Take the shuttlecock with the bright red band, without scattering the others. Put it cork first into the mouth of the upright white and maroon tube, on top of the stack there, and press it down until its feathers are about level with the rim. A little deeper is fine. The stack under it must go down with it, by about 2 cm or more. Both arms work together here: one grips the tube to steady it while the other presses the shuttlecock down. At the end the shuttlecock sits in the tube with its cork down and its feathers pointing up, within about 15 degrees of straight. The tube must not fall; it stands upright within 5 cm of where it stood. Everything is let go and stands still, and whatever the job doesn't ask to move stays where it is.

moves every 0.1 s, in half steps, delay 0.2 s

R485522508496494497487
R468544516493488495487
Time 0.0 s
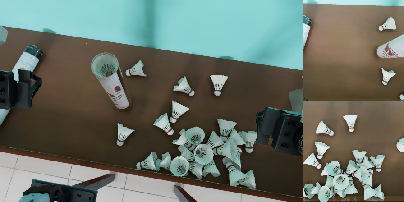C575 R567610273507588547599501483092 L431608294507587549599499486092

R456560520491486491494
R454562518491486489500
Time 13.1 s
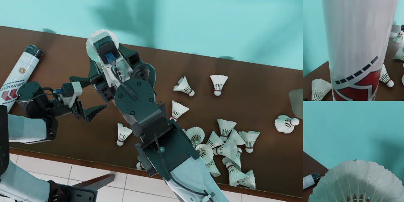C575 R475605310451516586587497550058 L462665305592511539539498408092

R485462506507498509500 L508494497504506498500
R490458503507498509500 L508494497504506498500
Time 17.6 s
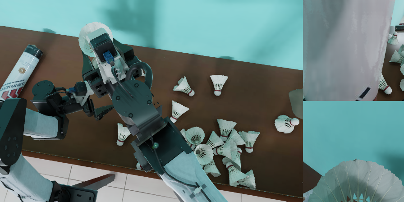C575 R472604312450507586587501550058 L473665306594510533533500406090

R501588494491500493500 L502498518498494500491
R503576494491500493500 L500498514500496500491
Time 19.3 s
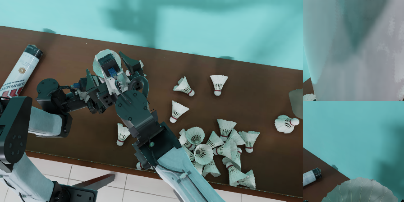C575 R473628311452527583586499550087 L474666309593510536536498407067

R500422498476500489500
R502430498474500489500
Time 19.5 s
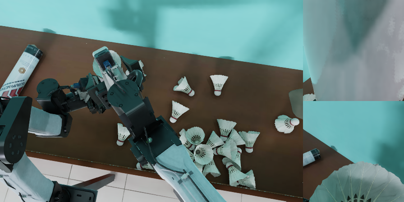C575 R473625311454539580586498550087 L474666309593510536536498407067

R500444502472500487500
R497466506470500488500
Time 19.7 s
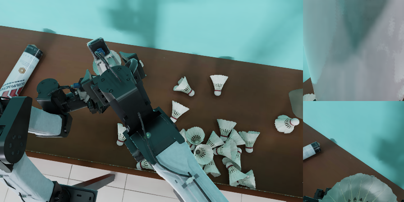C575 R473618310457547577587498550087 L474666309593510536536498407067

R495482509479500491500
R493486509483500494495
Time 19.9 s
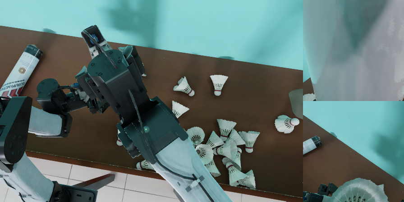C575 R473615310460557572586498550087 L474666309593510536536498407067

R497486506481500492495
R497486506479500491491
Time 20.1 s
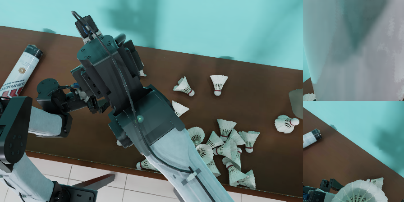C575 R473613310461562569586498550085 L474666309593510536536498407067

R495486507483500494491
R495488509485500496491
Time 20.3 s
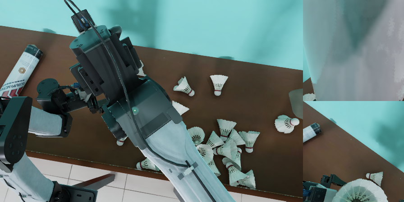C575 R472612310464568564586498550079 L474666309593510536537498407067

R497492508485500494491
R497496508490500497491
